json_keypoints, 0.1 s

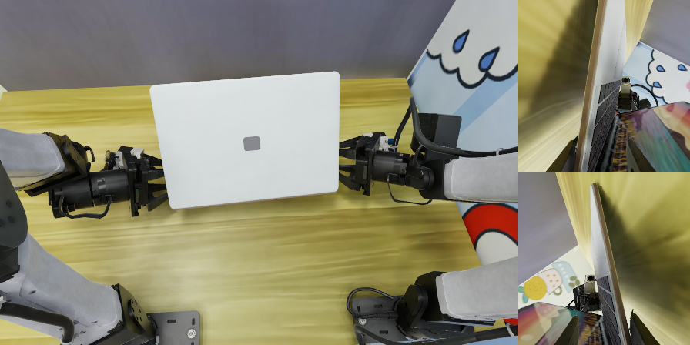R 290 -125 65, 42 82 -39, -53 -13 -84, 40. L 261 169 66, 28 -89 -35, 51 -17 84, 40. Camera 7 48 590, 44 -6 -90, -7 -100 3
{"right": {"points": [239.5, -223.2, 111.4, 305.9, -120.9, 90.2, 274.2, -128.7, 39.4]}, "left": {"points": [228.0, 276.1, 108.4, 276.7, 163.6, 91.5, 245.9, 174.1, 40.7]}}

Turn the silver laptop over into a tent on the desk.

{"right": {"points": [234.3, -215.3, 119.0, 288.2, -104.1, 112.5, 258.8, -109.0, 60.6]}, "left": {"points": [231.8, 275.7, 118.1, 283.6, 163.5, 113.2, 254.9, 168.5, 60.8]}}
